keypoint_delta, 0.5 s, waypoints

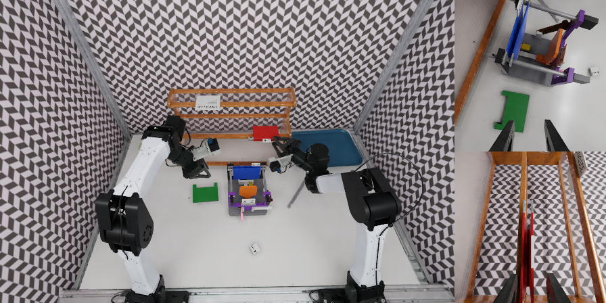R 175 704 628, -69 -2 72, 1 -100 -1, 32. L -88 679 470, 58 81 7, 27 -10 -96, 33. Camera 875, -2 77 64, 100 2 0

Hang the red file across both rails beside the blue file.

R501503509502504499501504501 L500500500501499496499500504
